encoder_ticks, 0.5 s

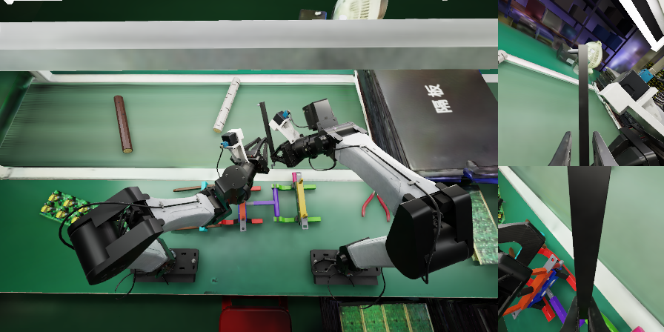R joints 19 91 62 -38 -37 -11, 299 -63 137, 11 67 -74, 64 -62 -46, 9. L joints -53 93 31 57 -28 -38, 321 -20 190, 90 -42 -8, -30 -76 58, 22. Camera 3 5 773, 38 2 -92, 1 -100 -2
2261,3082,2748,1617,1631,1918,9,1449,3107,2402,2696,1734,1614,22

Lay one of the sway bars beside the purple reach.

2218,3073,2743,1556,1596,1659,0,1510,2929,2355,2435,1910,1654,22
